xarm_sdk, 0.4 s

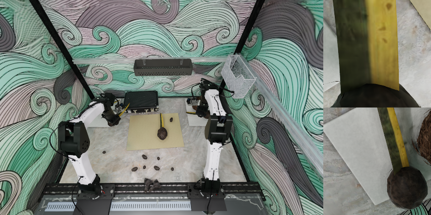R 468 -349 147, 16 -9 -98, 90 -39 19, 91. L 412 275 113, 20 7 -98, -58 -80 -17, 65. Camera -128 -67 880, 65 0 -76, -1 -100 -1
right.set_servo_cartesian([467.8, -348.7, 147.0, 169.3, 0.8, 66.3])
right.set_gripper_position(836)
left.set_servo_cartesian([412.4, 274.6, 112.9, -170.1, -6.9, -37.2])
left.set_gripper_position(601)

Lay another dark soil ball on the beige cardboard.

right.set_servo_cartesian([495.4, -411.9, 138.2, 168.3, 4.9, 80.0])
right.set_gripper_position(849)
left.set_servo_cartesian([381.0, 220.1, 100.5, -168.8, -4.3, -17.0])
left.set_gripper_position(557)
